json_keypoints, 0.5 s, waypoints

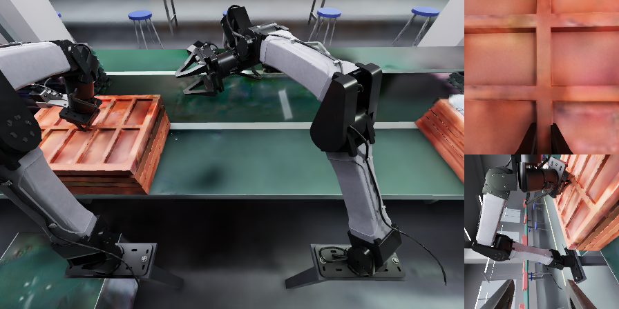R 350 120 289, -37 91 -19, 23 -11 -97, 54. L 350 469 141, 2 49 -87, 100 -2 1, 15. Camera -86 -5 551, 62 2 -79, 1 -100 -1
{"right": {"points": [394.2, 11.4, 312.4, 341.3, 124.6, 325.3, 358.0, 116.3, 253.6]}, "left": {"points": [348.0, 410.7, 246.0, 367.8, 469.1, 141.6, 332.9, 469.6, 141.1]}}

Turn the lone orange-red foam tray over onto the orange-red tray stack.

{"right": {"points": [394.4, 11.6, 312.6, 341.3, 124.8, 326.1, 358.5, 116.5, 253.3]}, "left": {"points": [346.4, 410.0, 247.1, 357.4, 469.9, 143.3, 337.4, 470.3, 143.3]}}
